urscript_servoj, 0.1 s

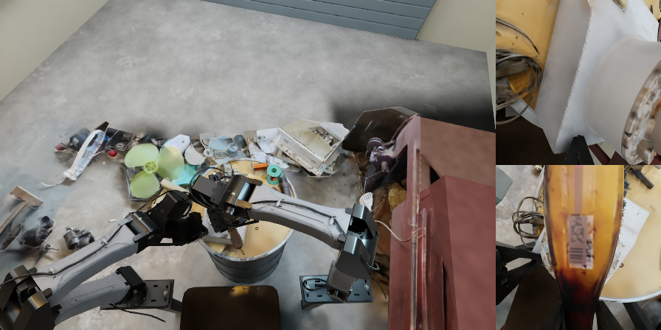R joints 65 97 91 -69 8 41, 172 17 171, 22 15 -96, 40 -92 -5, 31. L joints -43 62 35 -33 16 -61, 163 94 86, 18 -52 -84, 19 -82 55, 0. Camera -110 -46 925, 52 0 -86, -2 -100 -2
servoj([1.1314, 1.6979, 1.5810, -1.2120, 0.1477, 0.7108]) # right
rq_move(170) # right
servoj([-0.7493, 1.0760, 0.6134, -0.5734, 0.2751, -1.0690]) # left
rq_move(255) # left

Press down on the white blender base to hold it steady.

servoj([1.0350, 1.6145, 1.5686, -1.2704, 0.1328, 0.6660]) # right
rq_move(255) # right
servoj([-0.7459, 1.0867, 0.6072, -0.6088, 0.2703, -1.0615]) # left
